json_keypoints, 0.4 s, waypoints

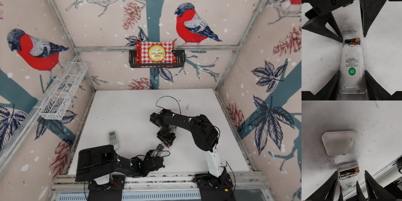R 219 -56 33, -27 -15 -95, -59 -75 29, 59. L 145 3 17, 59 -48 -65, -64 -77 -1, 54. Camera -117 55 875, 64 -1 -77, -1 -100 0
{"right": {"points": [250.9, -37.6, 146.9, 242.2, -26.1, 21.3, 195.3, -85.8, 44.1]}, "left": {"points": [73.8, 61.2, 94.6, 121.1, -25.2, 16.7, 168.4, 32.1, 17.3]}}

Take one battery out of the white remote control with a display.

{"right": {"points": [250.2, -58.3, 166.4, 220.9, -42.8, 49.0, 213.5, -85.9, 53.4]}, "left": {"points": [75.2, 62.3, 94.4, 129.1, -17.4, 16.7, 166.3, 29.5, 17.4]}}
